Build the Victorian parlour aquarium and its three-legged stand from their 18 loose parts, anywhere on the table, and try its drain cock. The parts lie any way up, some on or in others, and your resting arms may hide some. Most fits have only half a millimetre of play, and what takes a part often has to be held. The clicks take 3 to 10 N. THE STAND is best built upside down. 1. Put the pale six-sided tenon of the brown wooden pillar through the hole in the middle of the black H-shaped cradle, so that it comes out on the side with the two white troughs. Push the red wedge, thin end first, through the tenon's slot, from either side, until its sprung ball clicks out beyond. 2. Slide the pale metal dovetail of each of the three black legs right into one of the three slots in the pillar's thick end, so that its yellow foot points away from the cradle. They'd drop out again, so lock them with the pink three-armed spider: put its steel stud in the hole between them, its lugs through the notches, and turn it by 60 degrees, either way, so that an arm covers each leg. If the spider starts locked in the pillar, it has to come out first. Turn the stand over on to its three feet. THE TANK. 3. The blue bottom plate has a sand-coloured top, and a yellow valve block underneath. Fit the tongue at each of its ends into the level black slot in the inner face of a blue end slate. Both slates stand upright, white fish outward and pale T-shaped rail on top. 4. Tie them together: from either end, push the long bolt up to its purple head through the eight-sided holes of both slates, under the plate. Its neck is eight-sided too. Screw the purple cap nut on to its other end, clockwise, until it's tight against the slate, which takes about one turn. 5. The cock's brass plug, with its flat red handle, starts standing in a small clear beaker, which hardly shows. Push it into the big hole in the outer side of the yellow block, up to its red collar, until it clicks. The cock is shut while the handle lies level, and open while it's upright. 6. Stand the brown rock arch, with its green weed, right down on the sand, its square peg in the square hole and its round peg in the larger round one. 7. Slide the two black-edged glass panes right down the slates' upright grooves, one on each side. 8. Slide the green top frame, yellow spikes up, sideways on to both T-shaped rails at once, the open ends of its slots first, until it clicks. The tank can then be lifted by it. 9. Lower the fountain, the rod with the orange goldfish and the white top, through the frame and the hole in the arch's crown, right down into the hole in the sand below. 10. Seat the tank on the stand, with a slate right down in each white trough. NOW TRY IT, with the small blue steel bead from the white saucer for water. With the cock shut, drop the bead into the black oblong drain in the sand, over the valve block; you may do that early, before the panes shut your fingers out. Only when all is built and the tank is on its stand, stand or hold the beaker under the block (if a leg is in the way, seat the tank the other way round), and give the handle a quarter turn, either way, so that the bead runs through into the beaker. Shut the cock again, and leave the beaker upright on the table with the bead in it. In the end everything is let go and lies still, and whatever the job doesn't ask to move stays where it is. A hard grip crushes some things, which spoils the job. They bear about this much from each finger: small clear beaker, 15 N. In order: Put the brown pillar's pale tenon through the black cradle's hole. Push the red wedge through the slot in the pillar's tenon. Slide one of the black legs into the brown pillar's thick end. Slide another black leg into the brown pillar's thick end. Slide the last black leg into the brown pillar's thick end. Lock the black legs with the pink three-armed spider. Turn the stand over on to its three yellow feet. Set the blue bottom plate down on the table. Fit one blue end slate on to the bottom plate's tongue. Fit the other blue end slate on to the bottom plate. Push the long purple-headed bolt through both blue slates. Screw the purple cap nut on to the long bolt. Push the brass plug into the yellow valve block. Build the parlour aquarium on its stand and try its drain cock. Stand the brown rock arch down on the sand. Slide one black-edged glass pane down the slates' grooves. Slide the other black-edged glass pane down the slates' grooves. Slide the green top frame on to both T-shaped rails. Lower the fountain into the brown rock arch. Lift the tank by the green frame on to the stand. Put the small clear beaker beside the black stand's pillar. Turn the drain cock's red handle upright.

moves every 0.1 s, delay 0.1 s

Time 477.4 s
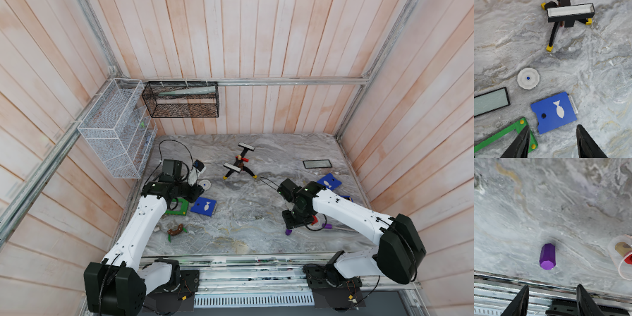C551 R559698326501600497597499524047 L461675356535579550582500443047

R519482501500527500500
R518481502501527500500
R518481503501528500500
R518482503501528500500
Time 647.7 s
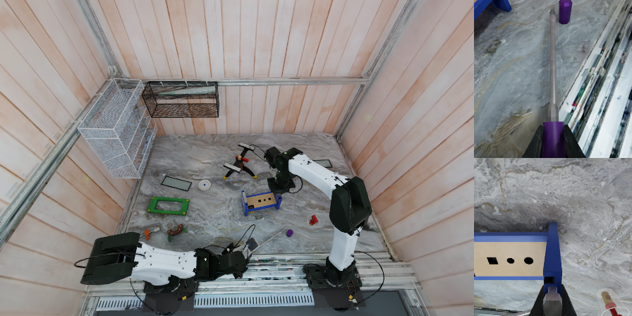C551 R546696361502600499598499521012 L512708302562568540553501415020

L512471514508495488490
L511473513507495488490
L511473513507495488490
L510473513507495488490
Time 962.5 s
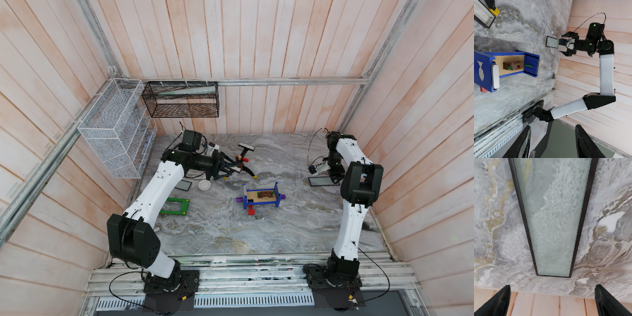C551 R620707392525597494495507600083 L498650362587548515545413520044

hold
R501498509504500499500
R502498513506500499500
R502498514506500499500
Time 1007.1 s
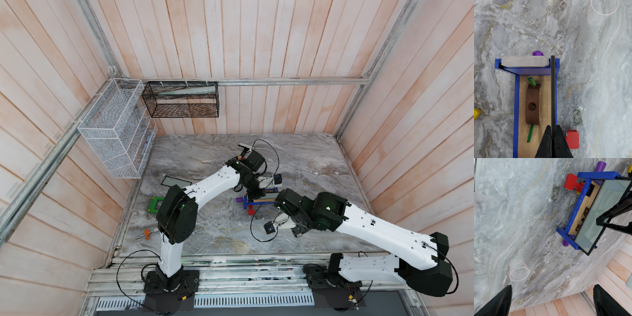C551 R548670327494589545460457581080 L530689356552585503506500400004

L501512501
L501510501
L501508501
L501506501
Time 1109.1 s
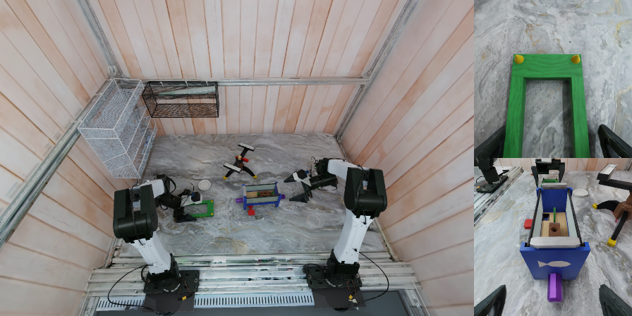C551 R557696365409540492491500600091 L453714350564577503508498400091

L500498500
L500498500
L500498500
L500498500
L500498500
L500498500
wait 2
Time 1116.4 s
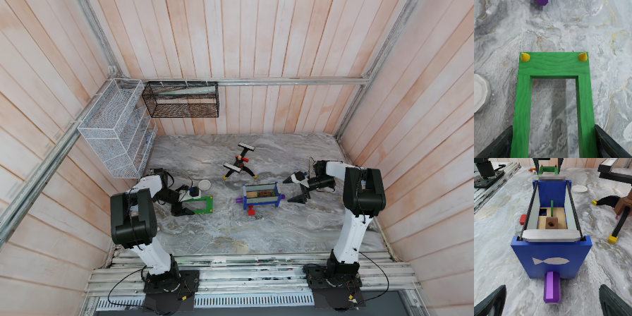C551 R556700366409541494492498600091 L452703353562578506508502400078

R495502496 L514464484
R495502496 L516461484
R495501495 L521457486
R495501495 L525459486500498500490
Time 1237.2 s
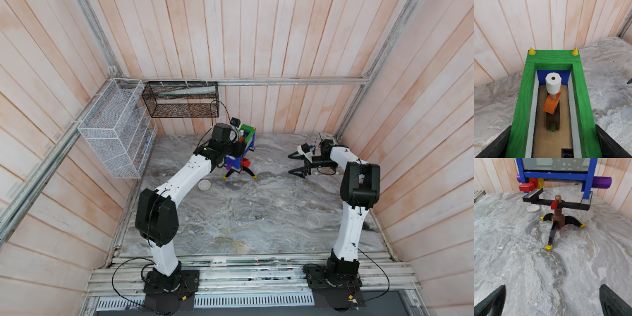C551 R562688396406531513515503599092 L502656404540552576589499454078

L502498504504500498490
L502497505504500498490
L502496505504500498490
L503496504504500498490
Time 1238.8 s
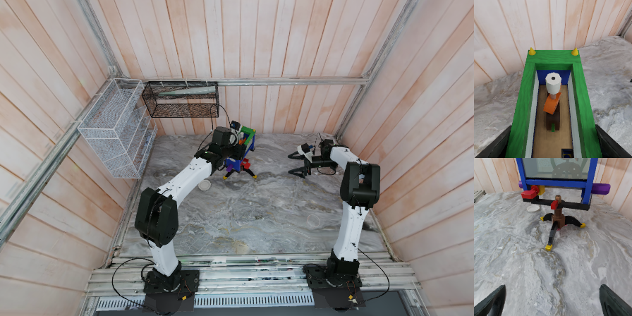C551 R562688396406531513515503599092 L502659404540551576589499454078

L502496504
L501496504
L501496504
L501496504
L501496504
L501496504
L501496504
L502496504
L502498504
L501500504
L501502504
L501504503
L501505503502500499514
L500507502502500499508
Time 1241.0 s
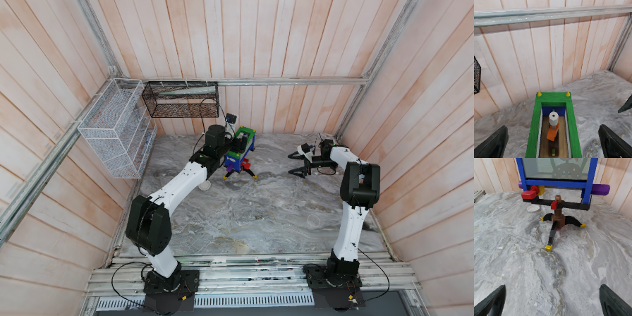C551 R562688396406531513515503599092 L502641404545525586589500454092

L498589497475500513500
L498589497475500513500
L499589497475500513500
L499589497475500513500
L498589497475500513500
L498589497475500513500
L498589497475500513500
L500500500500500500500
hold
L500507500
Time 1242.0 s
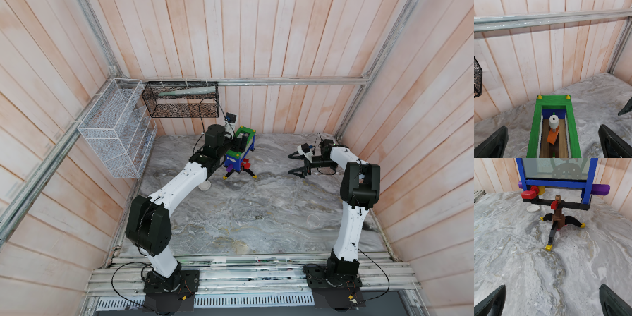C551 R562688396406531513515503599092 L501633403546515588589500454092

L502533504490500505500
L505563510482500509500
L506576512479500511500
L506576512479500511500
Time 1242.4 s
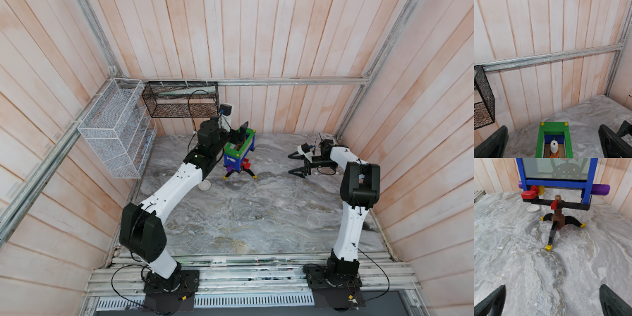C551 R562688396406531513515503599092 L500622401546504589589501454092

L506576512479500511500
L506576512479500511500
L506576512479500511500
L506573510479500510500
L496564493481500509500
L487549475485500507500
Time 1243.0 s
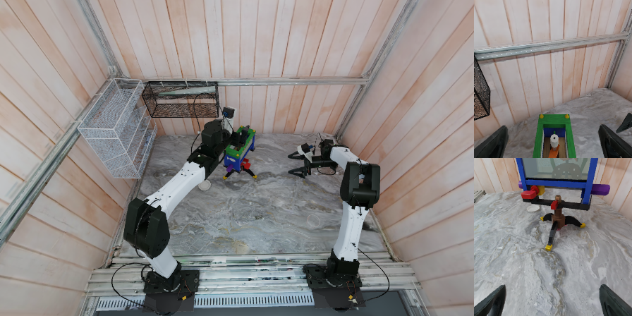C551 R562688396406531513515503599092 L502633404546514588589501454092

L481535464488500506500
L479515455492501504500
L480506453495501502500
L482512455494502503500
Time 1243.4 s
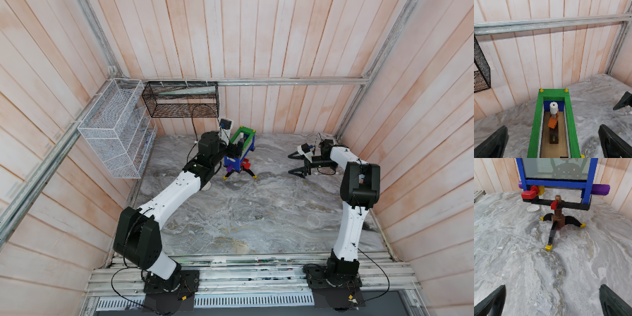C551 R562688396406531513515503599092 L496637393545517587589501454092

L494520456491506503500
L506524456490510504500
L514527456489512504500
L526527458488516504500
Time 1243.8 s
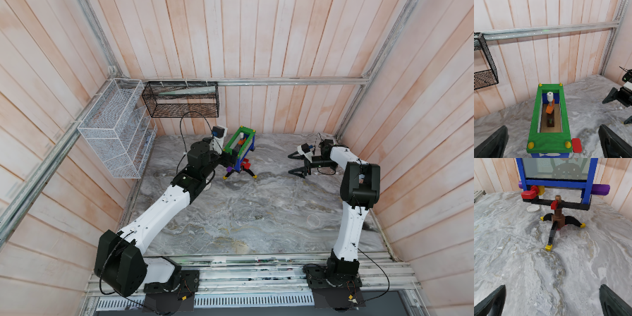C551 R562688396406531513515503599092 L495635380550516585586500449092

L533526463488518504500
L536527467488518504500
L538529467488519504500
L539529468488519503500
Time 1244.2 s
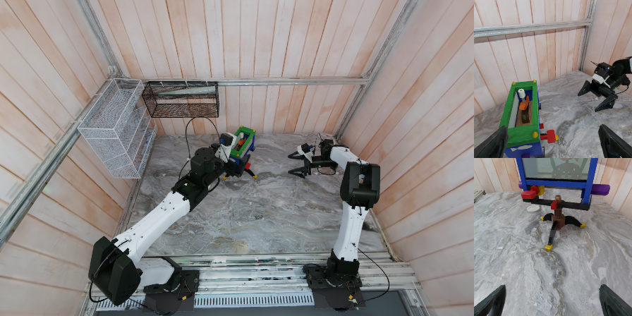C551 R562688396406531513515503599092 L505635371563517575577499436092

L538530469488519503500
L538536470488519504500
L538540471488519504500
L538543470489519503500
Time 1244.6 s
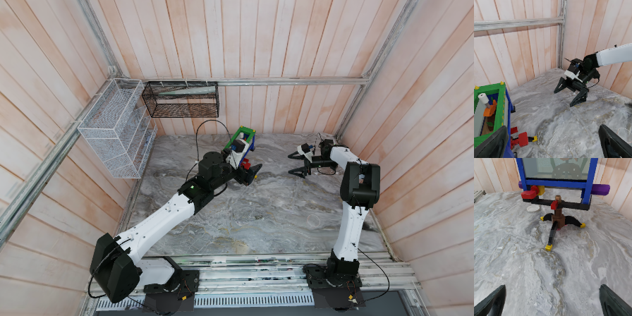C551 R562688396406531513515503599092 L515637364574518564566497425092

L526538477490514503500
L524540477490513503500
L524540476491513502500
L529546472491515502500
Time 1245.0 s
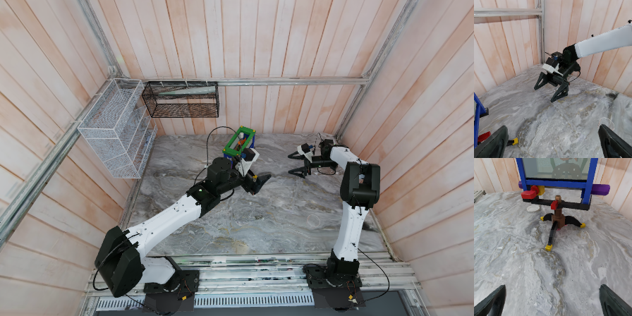C551 R562688396406531513515503599092 L525644357583519552554495416092

L522541478491512503500
L519542479491511503500
L519541477492511502500
L522549473492513502500
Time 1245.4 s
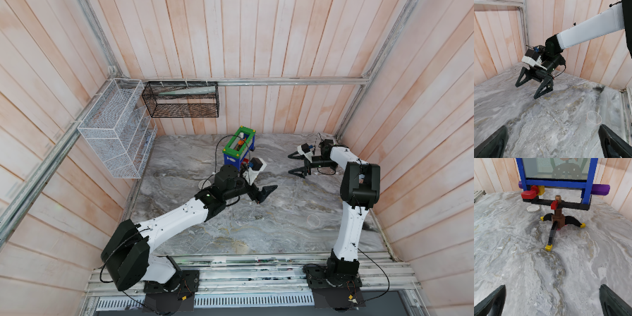C551 R562688396406531513515503599092 L531652352588519542544493411092

L517544478492510503500
L515543479492510503494
L515541478493510502494
L519548474493512502500
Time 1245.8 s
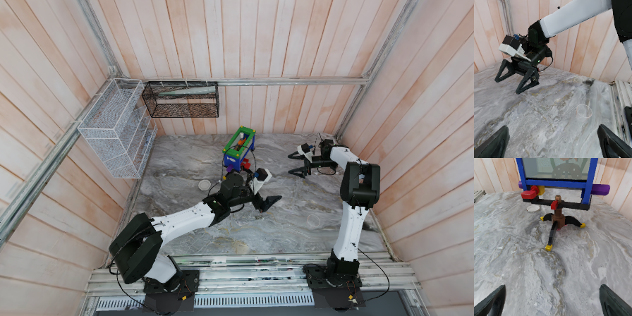C551 R562688396406531513515503599092 L537661347592519534536492407087

L514544478492509503500
L513544478493509503500
L514541478494510502500
L517548474493512502500
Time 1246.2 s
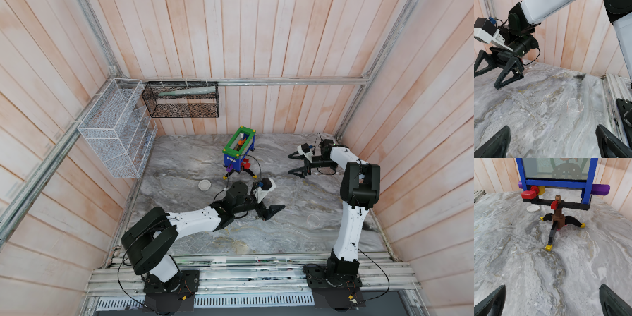C551 R562688396406531513515503599092 L542670342595518526528491405087

L512544478492510503500
L511542477493510503500
L513540476494510502500
L516547472494511502500
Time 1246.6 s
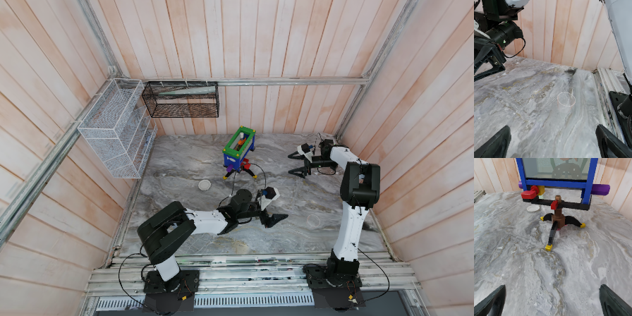C551 R562688396406531513515503599092 L547679337597517518520490403087

L511544476493509504500
L510543477493509504494
L511540477493510503494
L514545475493511503500
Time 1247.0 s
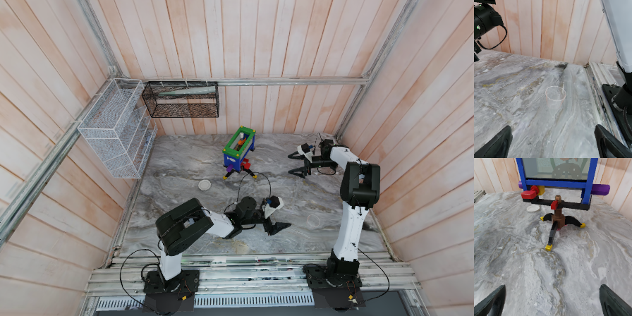C551 R562688396406531513515503599092 L551688332598517512514489402083

L511541478493510504500
L510533482494507503500
L510524487495506502500
L510525488495505502500
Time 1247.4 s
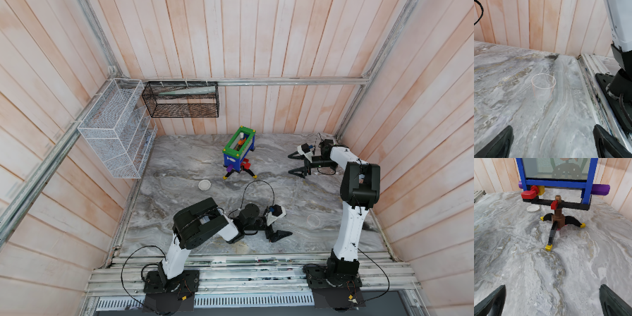C551 R562688396406531513515503599092 L554698327598517504506487401081

L507527489495504504500
L505527490494503504500
L504525491495503505500
L504524493495502505500
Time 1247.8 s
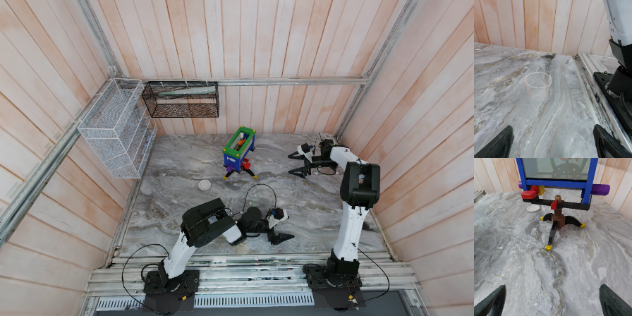C551 R562688396406531513515503599092 L557702326599516502504487401081

L504524493494502505500
L504525493494502506500
L503527493494501506500
L502526494494501506500
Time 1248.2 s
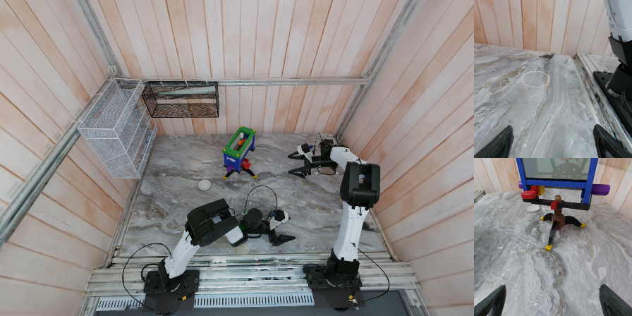C551 R562688396406531513515503599092 L558704325599515501503488401081

L501524495494501506500
L500521496494501507500
L500518496494501507500
L500518496494501507500
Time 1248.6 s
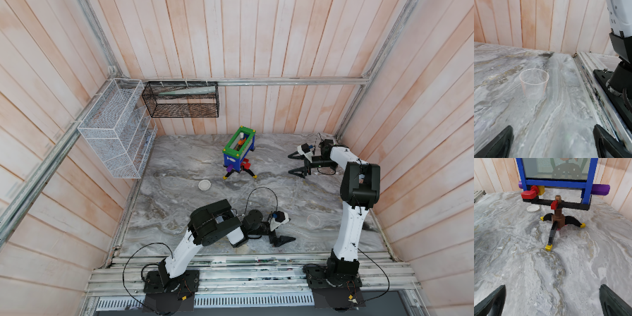C551 R562688396406531513515503599092 L558705325599514501503488401081

L499519496494501507500
L499519496494501507500
L499519496494501507500
L499519496494501507500
L499519496494501507500
L499519496494501507500
L499518496495501506500
L499515496496501505500
L499511496497501504500
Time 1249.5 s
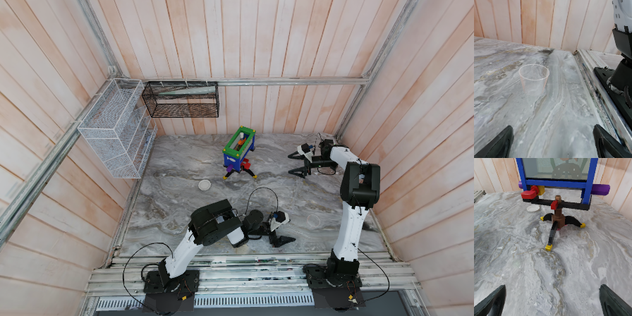C551 R562688396406531513515503599092 L558708325599517501503485401081

L499509497497501504500
L499508497497501503500
L499508497498501503500
L499507497498501503500
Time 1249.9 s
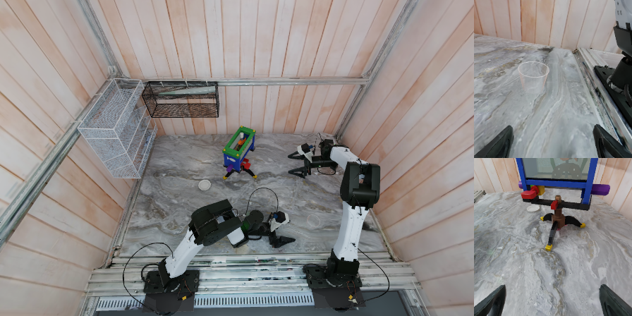C551 R562688396406531513515503599092 L558708324598518501503484401081

L499507497498501503500
L499507497498501503500
L499507497498501503500
L499507497498501503500
L499506498498501502500
L499504498
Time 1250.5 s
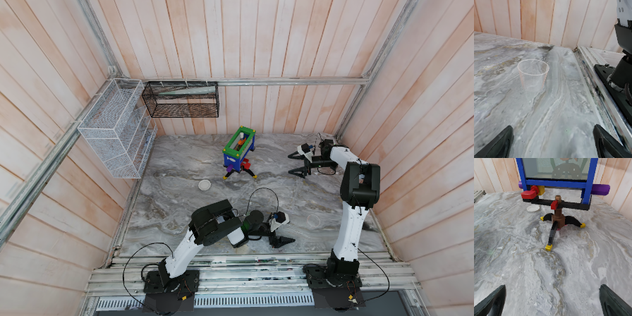C551 R562688396406531513515503599092 L558709324598519500503483401081

L500503499
L500503499
L500502499
L500502499
L500502499
L500502499
L500502499
L500502499
L499502499
L499502499
L499502499
L499502499
L499502499
L499502499
L499502500
L499502500
L499502499
L499502500
L499502500
L499502499
L499502500
L499502499
L499502499
L499502500
L499502500
L499502500
L499502500
L499502500
L499502500
L499502500
L499502500
L499502500
L499502500
L499502500
L499502500
L499502500
hold
L499502500
hold
L499502500
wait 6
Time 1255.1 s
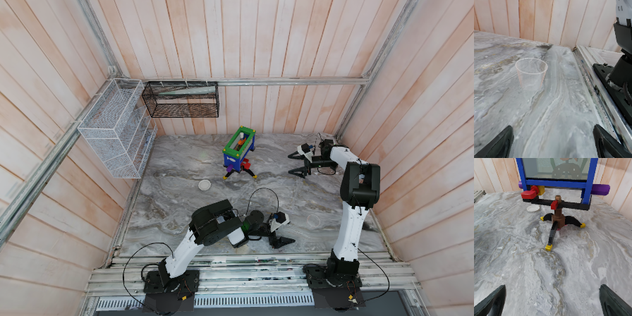C551 R562688396406531513515503599092 L558709324598519499502483402081

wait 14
L501494501
L501487502501499501500
L505484507504499499500
L509481513507499497500
L513478518510499495500
L516475519511500493500
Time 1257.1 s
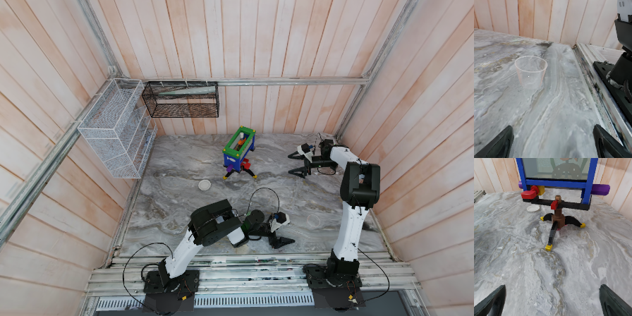C551 R562688396406531513515503599092 L558710324598521499502483401081

L516473521513499492500
L513474517512500491500
L512473514511500491500
L512471513511500490500
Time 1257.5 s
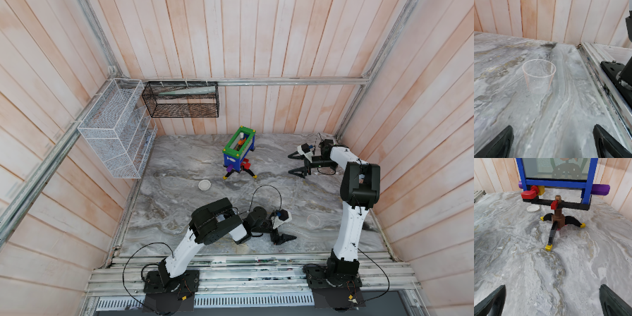C551 R562688396406531513515503599092 L561710327598522500503487401081

L513469514512500490500
L514468515513500489500
L514468516513500489500
L512469514512500490500
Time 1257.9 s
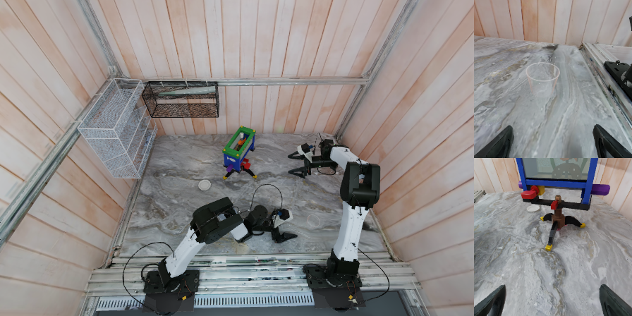C551 R562688396406531513515503599092 L562709329598521501503491400081

L510469511510500490500
L509469509509501490500
L509470508508501491500
L509470508508500491500
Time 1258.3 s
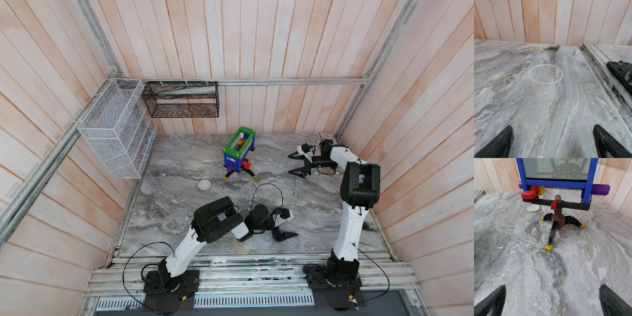C551 R562688396406531513515503599092 L563709331598520501502493400081

L509470508508500491500
L509470508508500491500
L509470508508500491500
L509470508508500491500
L509470508508500491500
L507473507508500492500
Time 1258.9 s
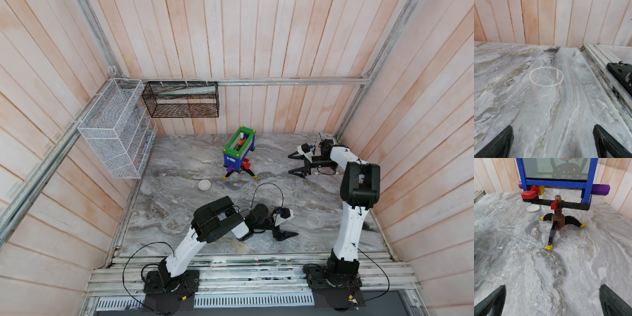C551 R562688396406531513515503599092 L564708331598518501502495400081

L504478504506500493500
L502483502504500495500
L501485501503500495500
L501486501503500496500
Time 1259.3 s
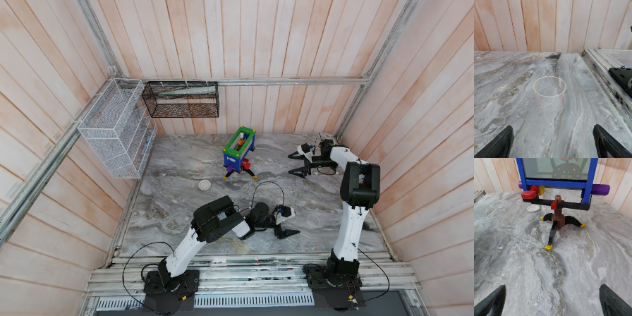C551 R562688396406531513515503599092 L565706332599516502502498400081

L501486501503500496500
L501487501502500496500
L501487501502500496500
L501487501502500496500
L501487501502500496500
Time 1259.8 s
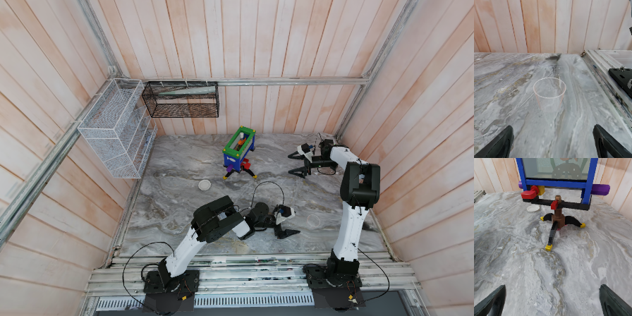C551 R562688396406531513515503599092 L565705332599515502502499400081

L501488501502500497500
L501488501502500497500
L501488501502500497500
L501488501502500497500
L501488501502500497500
L501488501502500497500
L501489501502500497500
L501489501502500497500
L501490501
L501491501
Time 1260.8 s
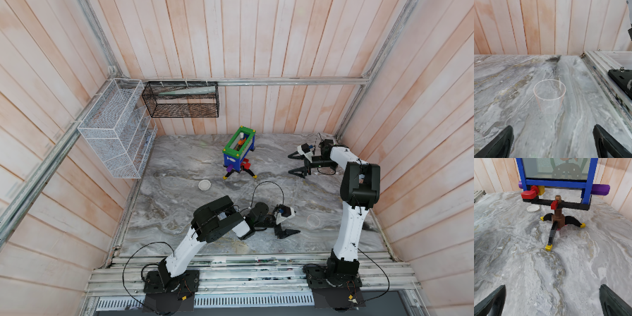C551 R562688396406531513515503599092 L565704332599514501502500400081

L501492501
L501492501
L501493501
L501494501
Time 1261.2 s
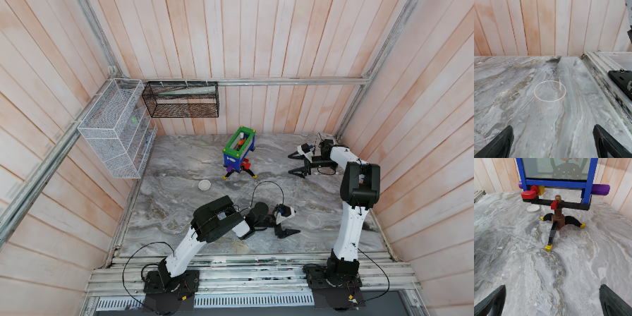C551 R562688396406531513515503599092 L565704332599513501502500400081

L501494501
L501495500
L500496500
hold
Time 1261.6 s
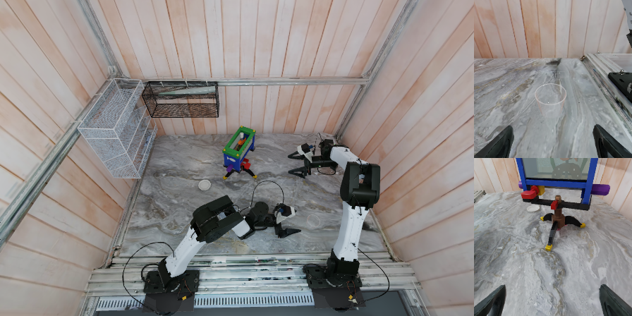C551 R562688396406531513515503599092 L565702333599512502502501400081

hold
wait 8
L507505501
L514508502
L521512503
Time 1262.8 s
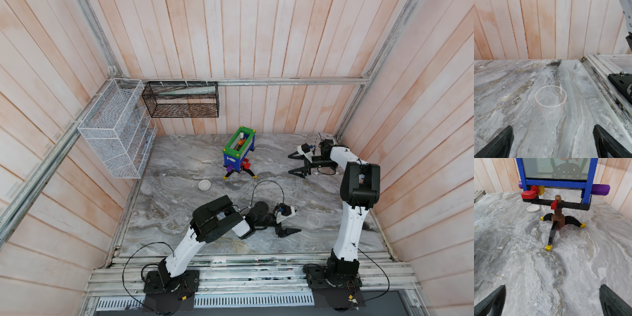C551 R562688396406531513515503599092 L566700333599510502502502400081

L523522503498499502500
L522535501496499505500
L522539498495499507500
L520535498495499507500
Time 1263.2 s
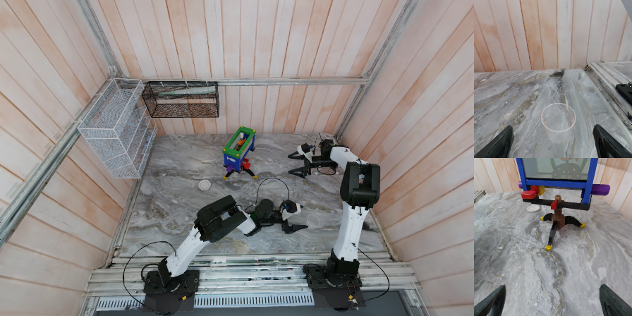C551 R562688396406531513515503599092 L573700335600506501501504400081

L519531499495499506500
L516531499495499506500
L514533498495498507500
L512534497495498507500
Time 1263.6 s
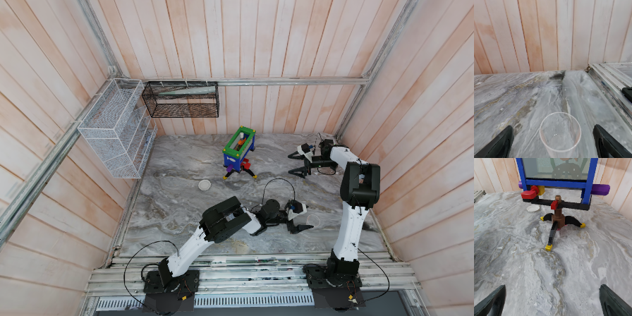C551 R562688396406531513515503599092 L579700336600505501501505400081

L508533497495499507500
L508532497495499507500
L508532498495499507500
L510531498495499507500
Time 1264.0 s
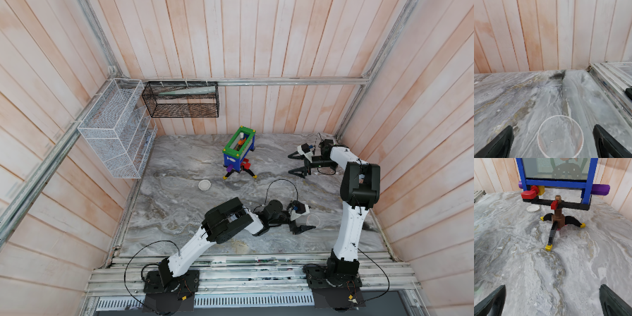C551 R562688396406531513515503599092 L581701336600506502501505400081

L509531497495499507500
L506532496495499507500
L504532496495499507500
L502532497495499507500
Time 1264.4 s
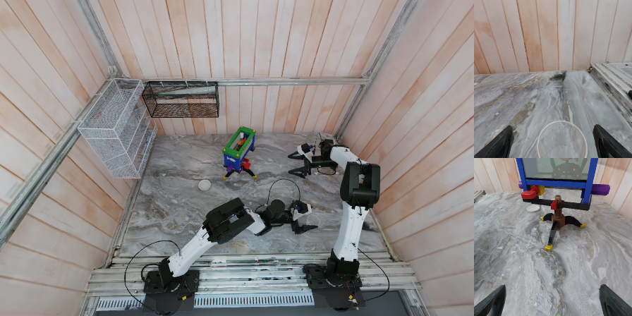C551 R562688396406531513515503599092 L583701336600506502501505400081

L502530497495499506500
L502529497495499506500
L502529497495499506500
L502529497495499506500
L502529497495499506500
L502529497495499506500
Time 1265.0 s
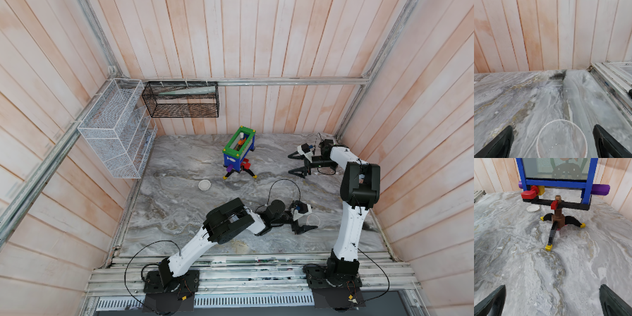C551 R562688396406531513515503599092 L583702336600507502501504400081

L501526497496499506500
L500517498497499504500
L500505499
hold
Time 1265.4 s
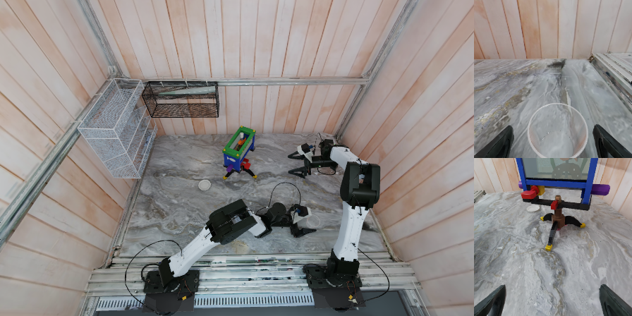C551 R562688396406531513515503599092 L583709335599512502502501400081

hold
hold
hold
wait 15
L502500498500501500485
